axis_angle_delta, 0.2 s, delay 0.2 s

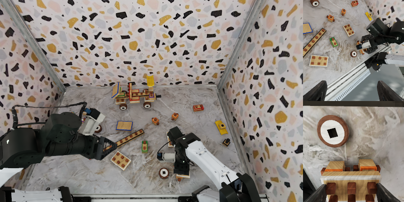R 159 -221 71, -1 2 -100, 99 -14 -1, 77. L 136 64 368, 35 -61 -71, -45 -77 44, 77. Camera -118 -107 907, 63 2 -77, 0 -100 -3

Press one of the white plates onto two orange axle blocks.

right position: -0.9 -0.3 -1.2; rotation: -0.30 0.95 0.00 2.5; gripper: 3.6
left position: 0.0 0.0 0.0; gripper: 7.8
